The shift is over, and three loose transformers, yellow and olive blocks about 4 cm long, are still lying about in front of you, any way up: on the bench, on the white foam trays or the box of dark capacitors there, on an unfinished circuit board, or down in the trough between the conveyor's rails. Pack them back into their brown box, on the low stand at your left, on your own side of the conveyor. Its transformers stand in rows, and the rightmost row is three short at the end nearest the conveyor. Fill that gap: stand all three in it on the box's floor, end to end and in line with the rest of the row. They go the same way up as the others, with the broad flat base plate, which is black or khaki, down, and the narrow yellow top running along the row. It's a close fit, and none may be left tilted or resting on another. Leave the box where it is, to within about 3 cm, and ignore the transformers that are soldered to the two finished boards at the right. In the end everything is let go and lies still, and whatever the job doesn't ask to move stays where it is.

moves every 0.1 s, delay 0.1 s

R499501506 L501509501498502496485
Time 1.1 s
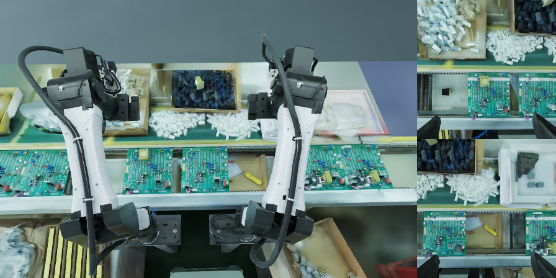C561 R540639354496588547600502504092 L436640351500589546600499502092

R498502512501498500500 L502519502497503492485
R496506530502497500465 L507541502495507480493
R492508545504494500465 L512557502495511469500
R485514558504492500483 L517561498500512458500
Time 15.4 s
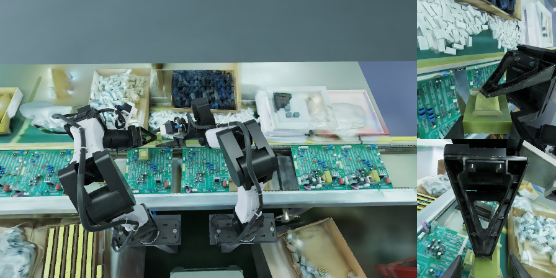C561 R454682354403517481476468592045 L450680352569563535570430487043

R499499503 L501497500
R499499503 L496496499502498500490
L491495498503497500490
L477494494505492501490
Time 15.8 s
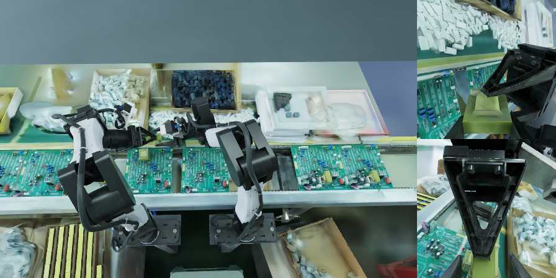C561 R453682355403517481476467591045 L449680352569563536571430487043

L467493490506489502490
R499496502 L455498484503484505490
R497491504499501499500 L450506479499481508490
R491480509498503496520 L443517469491475510490
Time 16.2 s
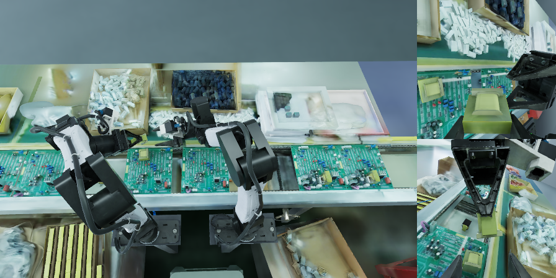C561 R453681355404517480476468592045 L435679348560564549574433497043

R486470514497505493520 L440526461484471511490
R478463516496508488510 L439530452480467511490
R473462517496510483500 L440531446477465510490
R471478515494513476500 L446529437476463508490
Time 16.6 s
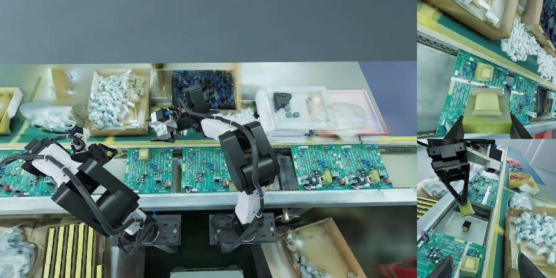C561 R449672358405526481476478595064 L415686336535576555576443530043

R472492515495515470500 L450528432475462507490
R477516510496516464500 L457526426475460506490
R481535510497516459500 L462524422475459505490
R490559507498515457500 L472522416475458504490
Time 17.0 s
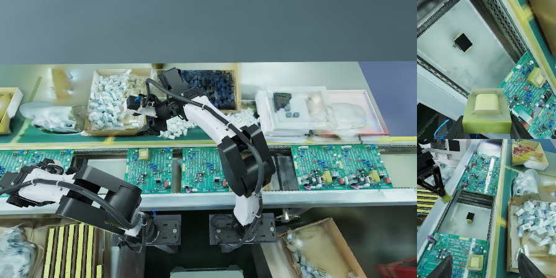C561 R440665357416553486479492597064 L398693314507589546558459570043

R497569506500513458500 L478520413475457503490
R504569505503511463500 L489521414476459501490
R507566504505509468500 L496523418477460500490
R509558504504507476500 L504530429479465499490
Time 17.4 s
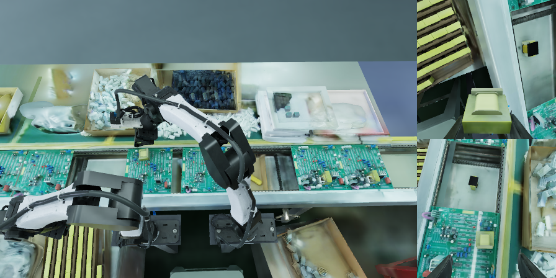C561 R438682355443582491485500599064 L391698287488596524521479595043

R509553502503505481500 L508536438481469499490
R509544500501504487500 L512546452485476498490
R508540497499504490500 L515555462488481496490
R507533496498503492500 L517567476492487494490
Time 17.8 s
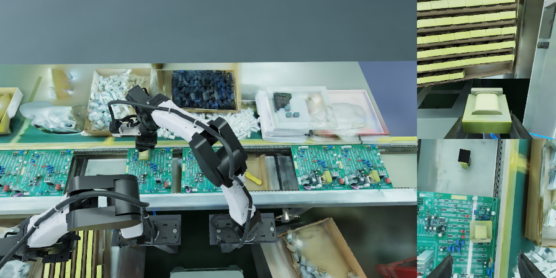C561 R439692356455589498487496599064 L391710270480598504493494600043

R506527495497503493500 L517573486495491494490
R505524495497502494500 L517569493497494494490
R504522494497502495500 L519563496498496494490
R504522494497502495500 L517550496498496495490
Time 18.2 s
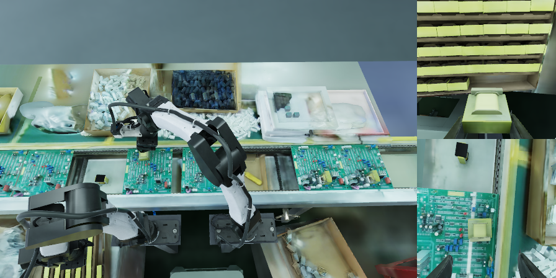C561 R439694356457590499488496599064 L391733266480598500486498599043

R504522494497502495500 L516542497498497495490
R503519495497502496500 L514529497498497495490
R502511497498501498500 L513520497498497496490
R501504499 L510510496497497497490
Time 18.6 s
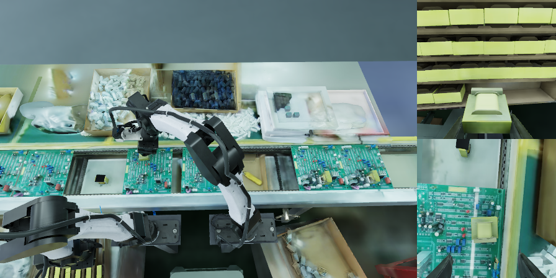C561 R440699355461592497489499599064 L393745266483598500486497599043

L510506496497497497490
L510504496497497497490
L509503496497497498490
L509503496497497498490
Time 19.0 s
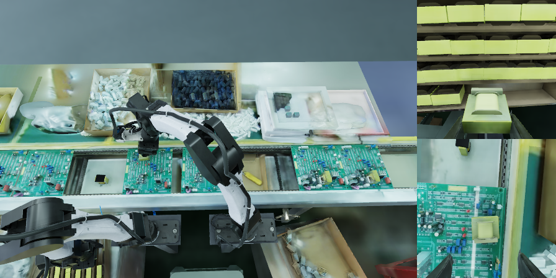C561 R440699355461592497490499599064 L393747266483599500486498599043

L509503496497497498490
L509503497498497498490
L505502498
L502501499
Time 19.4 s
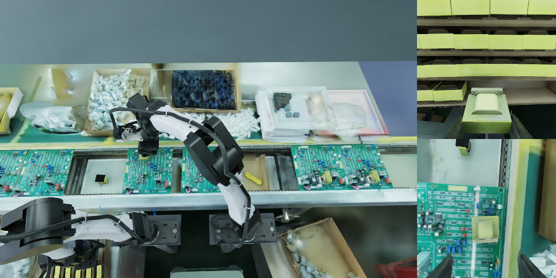C561 R441699355461592497490499599064 L395747266484599498484500599043

hold
hold
hold
hold
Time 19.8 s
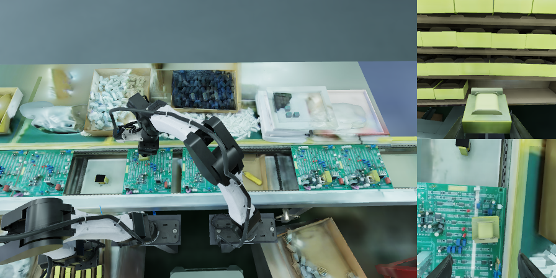C561 R441699355461592497490499599064 L395747265485599497482500598043

R499501500 L500503499500501499490
R498503501 L500505499499501500490
R496509502 L500509498
R495515502498499500500 L499510498498502500490
R496522501497499499500 L506509499499502497490
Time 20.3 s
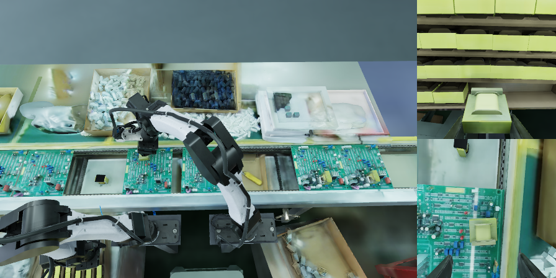C561 R440700356460592497490498599064 L395750265484599496482501598043

R496523500497499499500 L507506500500502497490
R497522500497499498500 L505503500500502498490
R499522498497498498500 L505502500500502497490
R499522498497498498500 L504504500
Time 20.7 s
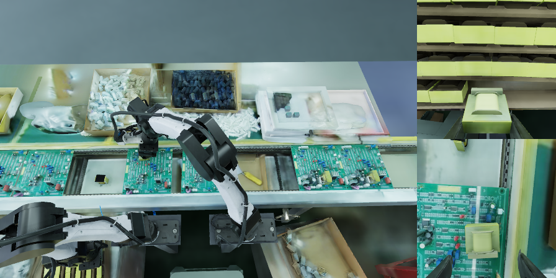C561 R439708356462593495489501599064 L397751265486599496483501598043

R499520499498498498500 L503507500500502499490
R499517498498498498500 L503509500
R499512498 L503509500
R499506499 L503506500
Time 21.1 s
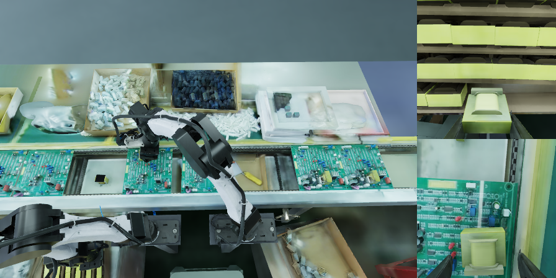C561 R439714356465593492490504599064 L397753265486599496483502598043

R499502499 L503504500
R499502499 L503502500
R499502499 L503502500
R499502499 L503501500
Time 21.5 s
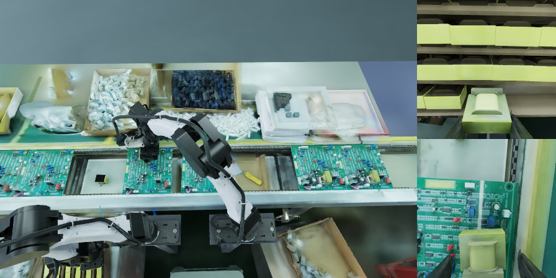C561 R439715356465593492489504599064 L397754265486599496483502598043

R499502499 L503501500
L503501500
hold
hold
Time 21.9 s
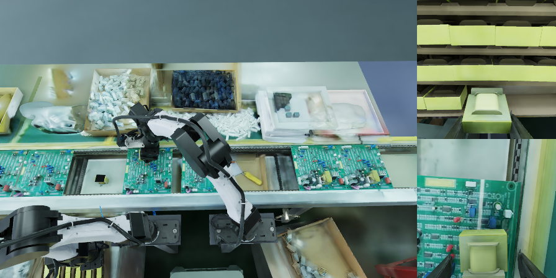C561 R439716356465593492488504599064 L396754265486599496484502599043

hold
hold
hold
hold
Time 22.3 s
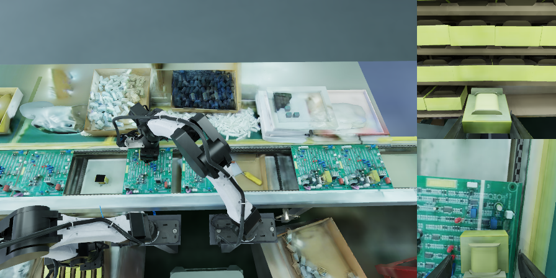C561 R439716355465593491488505599064 L396754265486599496484502599043

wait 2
R500499500500500500460 L501503500501499496490
R500499500500500500460 L500505500501499492490
R500499501500500500460 L499510500502499488490
R500499501500500500460 L499514500502499486490
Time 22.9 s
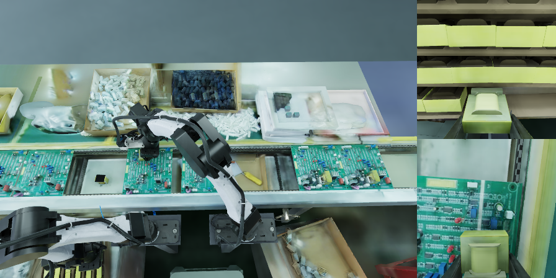C561 R439716355465593491488505599043 L396755264492600498484501599043

R500499501500500500460 L500516500501499490490
R500499500500500500460 L501516500500499495490
R499495501 L502512501
R499491501501500501490 L503509501
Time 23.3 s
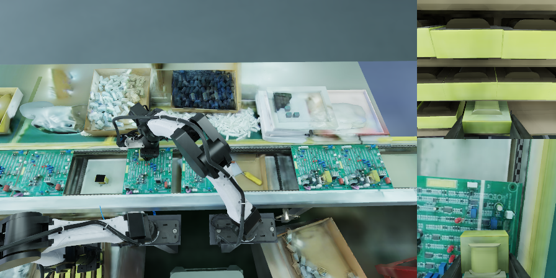C561 R439716355465593491488505599043 L395760264502600500484500599043

R498476501502501503490 L503506501
R497460502504501505490 L503504501
R491440504506502509490 L503502501499499499514
R483421507508502513490 L503502502499499499506
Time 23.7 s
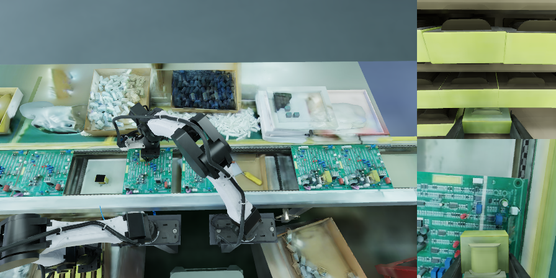C561 R440714354467594490488506599043 L395762264503600500484500599043

R469411509509501519490 L503502501499499499505
R460412506508500523490 L502501499
R450420500505498526490 L501497500
R444426495502496529490 L501494500
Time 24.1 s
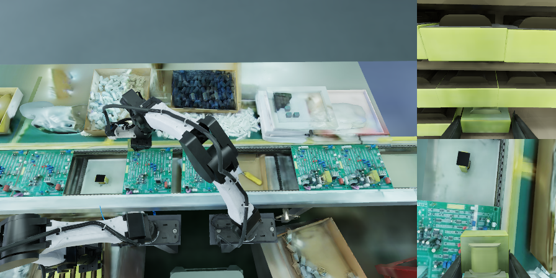C561 R431695356453588495486498599043 L396762264503600501483500599049

R436430489501493534490 L501481500499501499528
R433435482499490537490 L500469500500501500528
R436445471497485536490 L498449495497501503515
R440454463495481535490 L495437490495500506500
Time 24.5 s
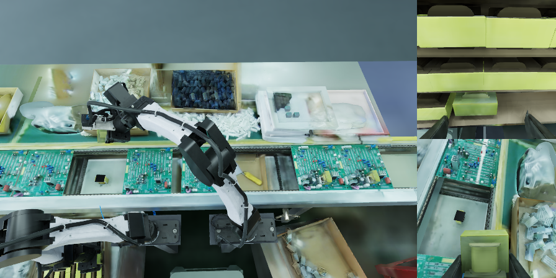C561 R410677355425565495480485597043 L398756267508600503483498599076

R450468454494478532490 L481425492496500514500
R461482447492475529490 L475420493497500517500
R475496440492473524490 L480419496499500517500
R485505437493471521490 L481420498500500516500
